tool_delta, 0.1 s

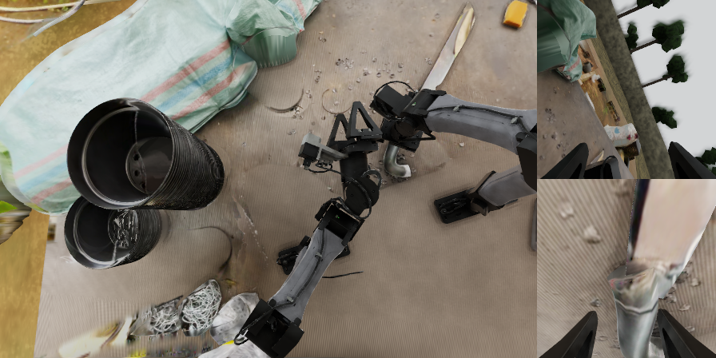R 219 915 238, 0 100 1, 94 0 -35, 58. L 66 647 229, -8 -7 99, 35 -93 -4, 77. Camera 944, -16 98 14, 99 16 0

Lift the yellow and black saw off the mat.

R500507509498499500499 L500500500500500500499
